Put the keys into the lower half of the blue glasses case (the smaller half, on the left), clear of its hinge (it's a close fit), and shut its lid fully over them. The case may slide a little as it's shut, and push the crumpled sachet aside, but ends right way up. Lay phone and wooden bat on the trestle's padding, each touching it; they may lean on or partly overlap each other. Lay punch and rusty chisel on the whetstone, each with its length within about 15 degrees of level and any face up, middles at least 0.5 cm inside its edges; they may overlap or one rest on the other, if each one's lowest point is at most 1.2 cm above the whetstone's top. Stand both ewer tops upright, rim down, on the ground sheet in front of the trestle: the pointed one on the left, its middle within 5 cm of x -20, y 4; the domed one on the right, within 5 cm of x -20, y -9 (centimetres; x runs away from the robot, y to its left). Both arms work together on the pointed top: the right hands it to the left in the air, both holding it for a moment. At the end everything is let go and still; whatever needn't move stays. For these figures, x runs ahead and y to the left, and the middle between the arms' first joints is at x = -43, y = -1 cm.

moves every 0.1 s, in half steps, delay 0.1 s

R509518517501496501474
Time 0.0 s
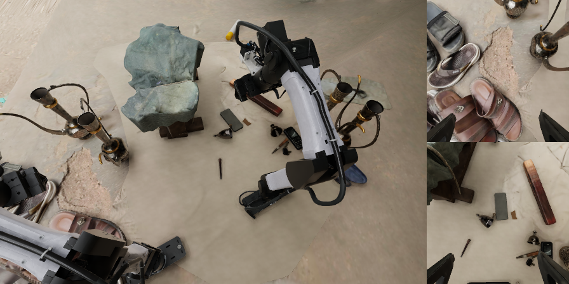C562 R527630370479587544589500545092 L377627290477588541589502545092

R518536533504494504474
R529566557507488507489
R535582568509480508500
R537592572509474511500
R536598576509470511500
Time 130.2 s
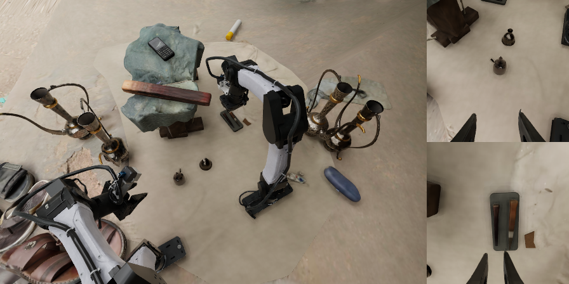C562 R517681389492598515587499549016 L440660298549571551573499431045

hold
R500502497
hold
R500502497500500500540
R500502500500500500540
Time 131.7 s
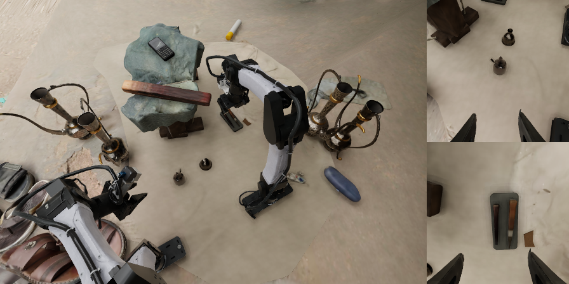C562 R517680389492598516587499549070 L440660298549571551573499431045

hold
hold
hold
hold
hold
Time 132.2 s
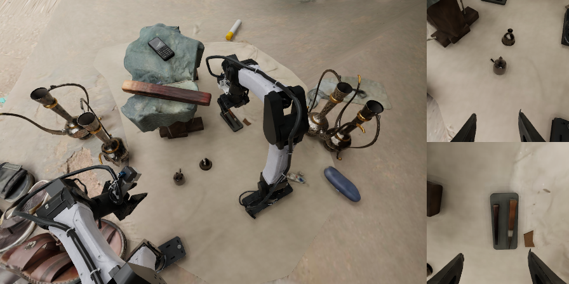C562 R517680389492598516587499549070 L440660298549571551573499431045

done
